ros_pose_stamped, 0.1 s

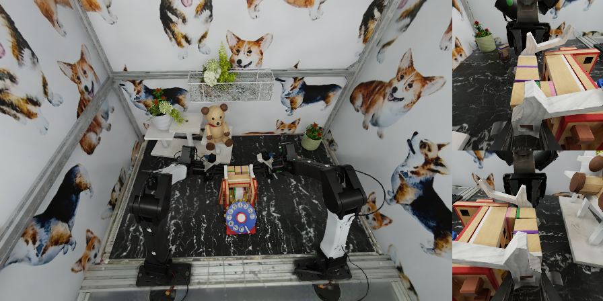R 386 -62 143, 2 97 -25, 100 0 7, 26. L 384 70 144, 3 -97 -25, -100 -2 -8, 26. Camera -130 71 884, 65 -2 -76, -3 -100 0
right_pose: {position: {x: 0.3856, y: -0.0624, z: 0.1429}, orientation: {x: -0.544, y: -0.574, z: -0.453, w: 0.411}}
right_gripper: {position: 0.0258}
left_pose: {position: {x: 0.3839, y: 0.0704, z: 0.1441}, orientation: {x: 0.548, y: -0.571, z: 0.456, w: 0.407}}
left_gripper: {position: 0.0257}

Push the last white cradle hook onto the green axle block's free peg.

right_pose: {position: {x: 0.3856, y: -0.0624, z: 0.1429}, orientation: {x: -0.544, y: -0.574, z: -0.453, w: 0.412}}
right_gripper: {position: 0.0000}
left_pose: {position: {x: 0.3840, y: 0.0704, z: 0.1440}, orientation: {x: 0.548, y: -0.571, z: 0.456, w: 0.407}}
left_gripper: {position: 0.0000}
